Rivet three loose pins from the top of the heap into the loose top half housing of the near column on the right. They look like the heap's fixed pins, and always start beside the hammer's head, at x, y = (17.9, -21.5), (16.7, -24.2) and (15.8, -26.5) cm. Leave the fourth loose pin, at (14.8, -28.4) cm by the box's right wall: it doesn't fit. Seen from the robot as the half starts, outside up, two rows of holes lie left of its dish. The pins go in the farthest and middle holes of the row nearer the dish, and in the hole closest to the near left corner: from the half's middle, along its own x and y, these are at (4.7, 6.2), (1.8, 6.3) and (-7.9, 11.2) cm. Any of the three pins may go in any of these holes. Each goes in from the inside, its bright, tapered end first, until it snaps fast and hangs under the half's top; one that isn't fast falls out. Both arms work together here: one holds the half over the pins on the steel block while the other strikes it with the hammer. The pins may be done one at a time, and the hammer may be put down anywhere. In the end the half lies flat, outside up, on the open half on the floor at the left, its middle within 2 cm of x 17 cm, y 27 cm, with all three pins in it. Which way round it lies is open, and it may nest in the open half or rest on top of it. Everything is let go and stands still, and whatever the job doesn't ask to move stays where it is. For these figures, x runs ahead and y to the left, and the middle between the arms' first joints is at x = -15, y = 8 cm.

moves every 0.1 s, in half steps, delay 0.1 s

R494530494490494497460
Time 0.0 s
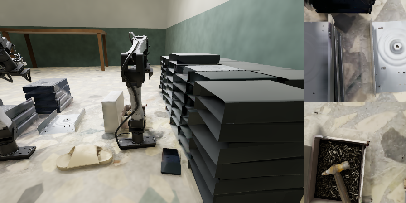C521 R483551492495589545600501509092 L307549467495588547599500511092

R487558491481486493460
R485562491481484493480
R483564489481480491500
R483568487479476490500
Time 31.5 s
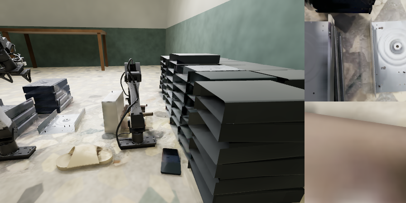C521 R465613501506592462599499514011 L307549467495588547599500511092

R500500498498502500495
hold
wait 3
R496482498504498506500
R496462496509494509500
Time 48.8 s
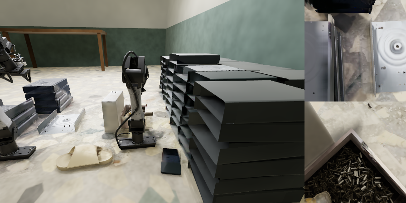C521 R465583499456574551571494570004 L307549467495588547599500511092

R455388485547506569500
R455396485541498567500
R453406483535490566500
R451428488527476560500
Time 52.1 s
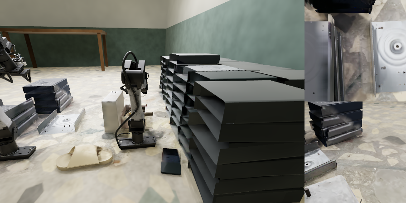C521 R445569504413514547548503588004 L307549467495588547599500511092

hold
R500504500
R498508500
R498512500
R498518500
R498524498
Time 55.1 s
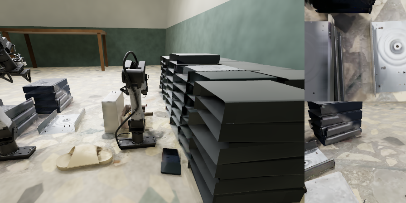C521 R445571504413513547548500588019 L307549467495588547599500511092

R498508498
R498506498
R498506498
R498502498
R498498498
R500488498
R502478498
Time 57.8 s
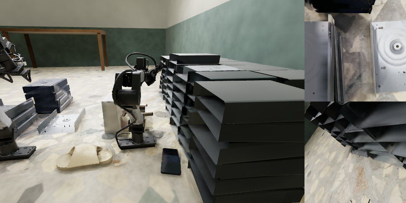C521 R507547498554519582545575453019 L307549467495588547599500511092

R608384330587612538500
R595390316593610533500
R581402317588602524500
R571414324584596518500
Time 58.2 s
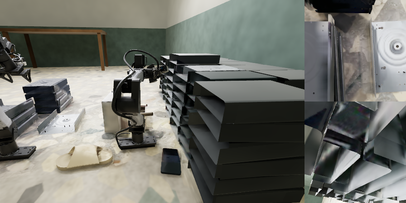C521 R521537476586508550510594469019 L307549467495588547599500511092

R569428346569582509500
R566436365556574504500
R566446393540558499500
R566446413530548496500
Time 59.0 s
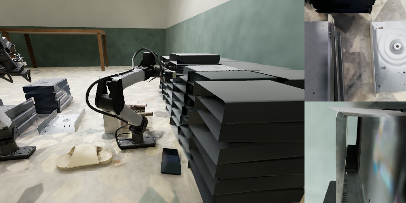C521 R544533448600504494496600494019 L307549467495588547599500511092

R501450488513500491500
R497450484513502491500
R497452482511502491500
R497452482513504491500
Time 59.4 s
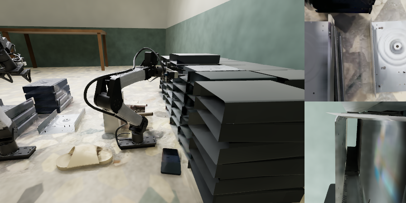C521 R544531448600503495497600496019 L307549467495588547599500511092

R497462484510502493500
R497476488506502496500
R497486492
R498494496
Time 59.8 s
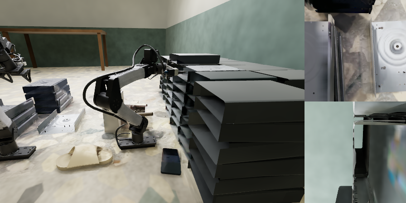C521 R544528447600501494499600499019 L307549467495588547599500511092

R500496496
hold
hold
hold
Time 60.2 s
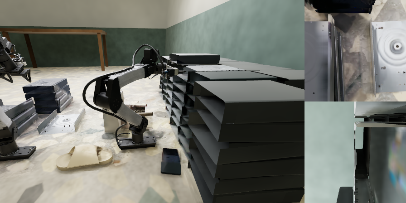C521 R544528446600501494499600499019 L307549467495588547599500511092

hold
R512498499500500500531
R526498500500500500531
R534498501500498500515
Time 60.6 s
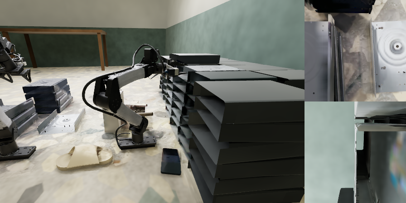C521 R545526444600500492500600501049 L307549467495588547599500511092

R537502507
R539508513496494502500
R535506513498494500500
R525506514498494502500
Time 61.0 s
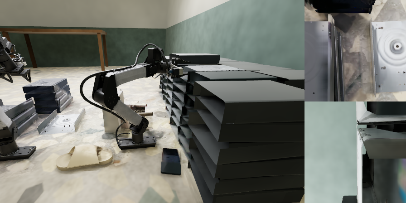C521 R551526444600500492500600502050 L307549467495588547599500511092

R519506513496494502500
R519504511
R519506509
R521506508
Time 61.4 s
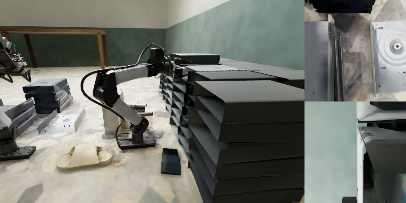C521 R554526444600500493500600501050 L307549467495588547599500511092

R521506506
R519504507
R511502507
R507502508
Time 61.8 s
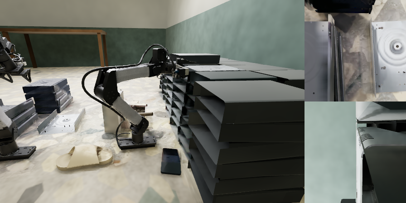C521 R557527445600501494499600500050 L307549467495588547599500511092

R504504506
R502504504
R502504504
R502504504
R502504504
R502504502
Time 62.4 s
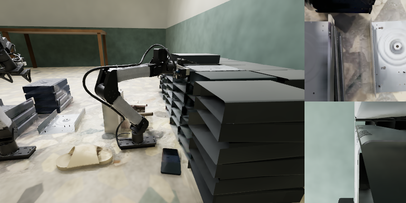C521 R557527445600501494499600499050 L307549467495588547599500511092

hold
R502502502500500500460
R500502500500500500460
R500502500500500500471
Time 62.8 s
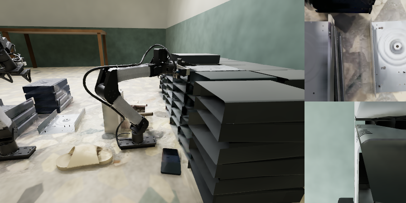C521 R557527446600501494499600500007 L307549467495588547599500511092

R500502500500500500489
hold
hold
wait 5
R482500497 L500500500500500500460
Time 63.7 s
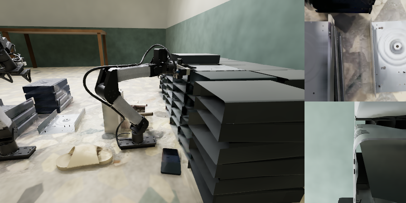C521 R557527446600501494499600500003 L307549467495588547599500511092

R464498497 L500500500500500500460
R455496493 L500500500500500500480
R455496491
R465492491
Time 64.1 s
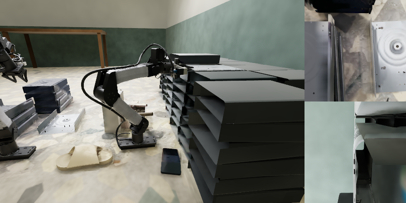C521 R552527446600501496498600499003 L307549467495588547599500511052

R473490488
R483470489
R491452491
R498414494
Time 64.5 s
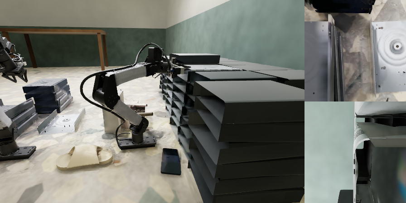C521 R550525445600503496497600498003 L307549467495588547599500511052

R502382494506504496498
R503350490509504491498
R501330484515504489498
R494322476521504484498
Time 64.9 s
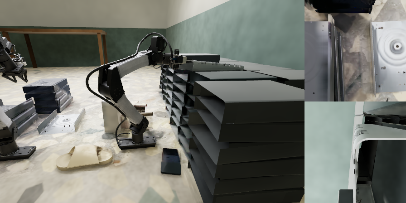C521 R553512448599509496490599488003 L307549467495588547599500511052

R488332473525502482498
R482366473523502484498
R478394476519500487498
R473424492517496489498
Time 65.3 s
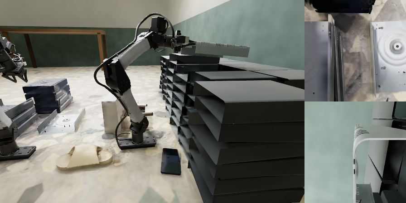C521 R553494446600507495493599491003 L307549467495588547599500511052

R470440506517492489498
R461452539517484489498
R455458564517476491498
R444464588519470491498
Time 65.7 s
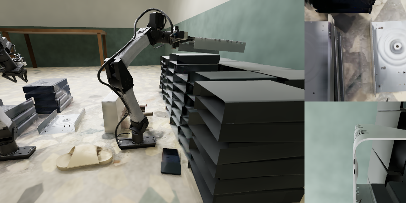C521 R549491455600507506494599490003 L307549467495588547599500511052

R435464599519468493498
R419466602521466492498 L513506545512494495500
R413470599520466497498 L527512590523486492500
R400472590522468496498 L548524611527480482500
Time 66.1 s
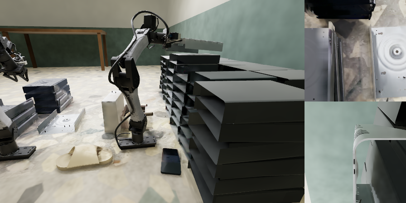C521 R536491478595505532498599489003 L309548475495583556599499510052

R394476582520470499498 L558536608524474474500
R383476571520470501498 L568536601524472468500
R379486565514470503498 L577534595523472464500
R370488556514470505498 L588532584523472458500
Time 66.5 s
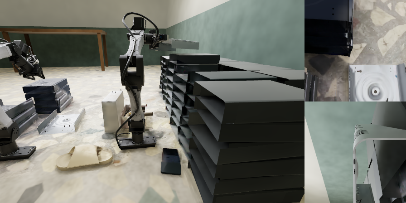C521 R515492497584504554502600490003 L321550495501570571597483515052

R363486546516468505498 L594532577521474454500
R356482529519468507498 L603530563518476450500
R355484515517470509498 L606530554518478447500
R358502511513472509498 L613528542516482443500
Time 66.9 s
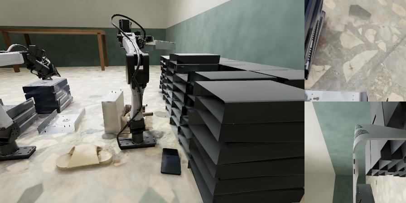C521 R488493507567503574504600492003 L340551508512554583589457515052

R361512514513474509498 L617530531513484439500
R373536519511476509498 L622530517511488435500
R382560527507480508498 L623530507509492433500
R399590538504482506498 L622528491505494431500
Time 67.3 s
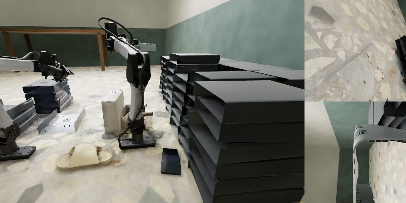C521 R463499512552501586504600496003 L362551513526534590570429507052

R407606543505482508498 L619528481501498430500
R417618538502480506498 L616526467496502426500
R418620532505478508498 L613524459494504424500
R421620520505474508498 L603524454491508428500
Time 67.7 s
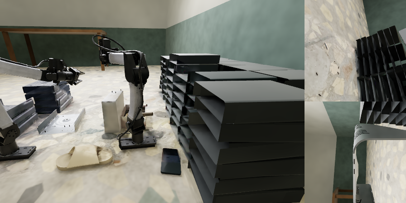C521 R449521520544502590504600496003 L384550508541514590538407497052

R427622511505472508498 L595524455487510433500
R438614501505474508498 L574524472484508447500
R448604496505478508498 L565524489485506457500
R461584491505482508498 L548524519488502473500
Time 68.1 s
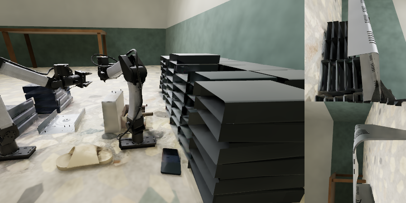C521 R440545522533502594505600496003 L399550502551502586508400498052

R473568490505486510498 L541520537491500485500
R483532489505492510498 L527504534495498490500
R487502493507494512498 L513480519501498490500
R489480493509496513498 L505474508503498492500
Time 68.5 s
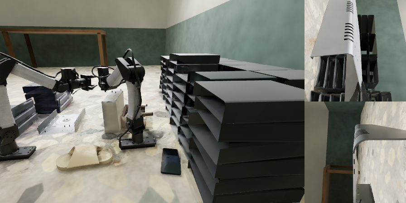C521 R437556521528504596508600494003 L403556506551505586503400504052

R491476493509498515498 L505476508504498494500
R491476493509498513498 L505476508504498494500
R491476493509498513498 L504476506504498494500
R494478494509498513498 L502486506
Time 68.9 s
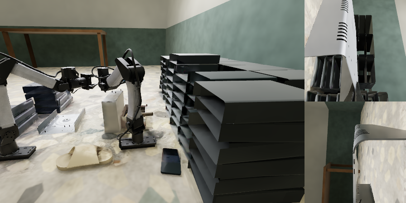C521 R436556521526503596506600495003 L404553506551503586501400502052

R498480496507500512498 L502496504
R502484498505500508498
R502484498504500506498
R502484498
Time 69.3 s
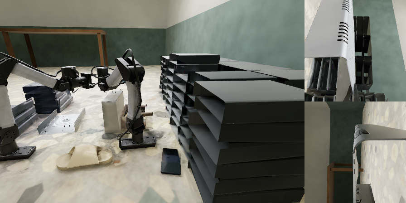C521 R436555521526503596503600496003 L404553507550502586500400502052

R502486498
R502486498
R502486498
R502488498
R502490500
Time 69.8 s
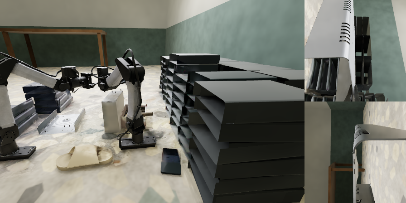C521 R436554520526502597502600497003 L404553507550502586500400502052

R500494500
R500496500
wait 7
L513502519
L527502538
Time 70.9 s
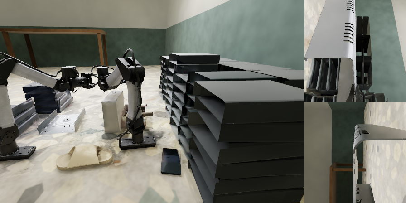C521 R436554520526502597502600498003 L405552509551502586500400502052

L532506548
L525508544
L514506529
L508506525
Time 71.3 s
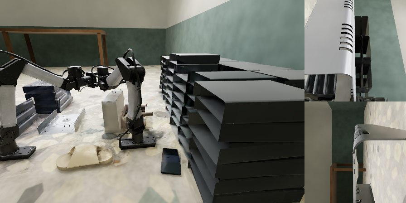C521 R436554520526501597502600498003 L410553515551501586499400501052

L506506526
L504508524
L504512522
L503512520
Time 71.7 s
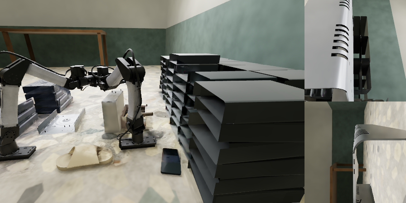C521 R436554520526501597502600498003 L413552517551500586499400501052

L503512520
L499512514
L501512514
L501512516
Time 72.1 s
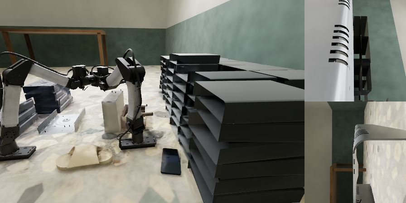C521 R436554520526501597502600498003 L414552519551500586499400500052

L501512518
L497514514
L495512510
L493512509
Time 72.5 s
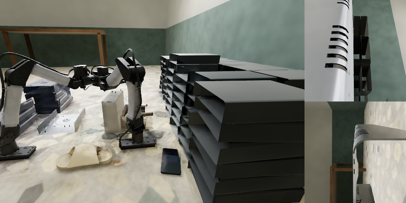C521 R436554520526501597502600498003 L415552521551500586499400501052

L492512507
L492514507
L492512507
L492510507
L492508507
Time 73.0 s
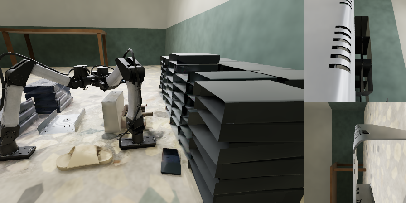C521 R436554520526501597502600498003 L415553521551501586500400502052

L496504504
hold
hold
hold
